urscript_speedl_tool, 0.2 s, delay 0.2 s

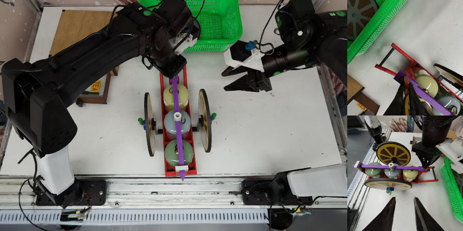R 138 482 270, -76 65 -6, -8 0 100, 34. L -5 558 348, 22 96 16, 69 -4 -72, 8. Camera 700, 0 94 34, 100 0 0

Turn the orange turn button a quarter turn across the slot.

speedl(in_tool([0.000, 0.000, 0.000, 0.00, 0.00, 0.00]), a=5) # right
rq_move(156) # right
speedl(in_tool([0.004, -0.008, 0.000, -0.25, -0.02, 0.83]), a=5) # left
rq_move(255) # left
